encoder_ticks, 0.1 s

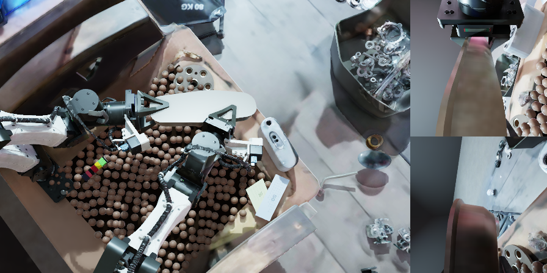R joints 17 91 44 26 1 81, 442 -70 160, 90 25 -36, -30 -26 -92, 34. L joints -12 81 15 62 27 69, 331 50 162, 77 -63 -8, -30 -26 -91, 34. Camera 214 -218 1123, 15 16 -98, 72 -69 0
2240,3079,2549,2338,2064,2965,34,1910,2973,2213,2753,2350,2830,34

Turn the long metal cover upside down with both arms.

2218,3164,2463,2697,2035,3044,15,1907,3002,2233,2802,2365,3021,15
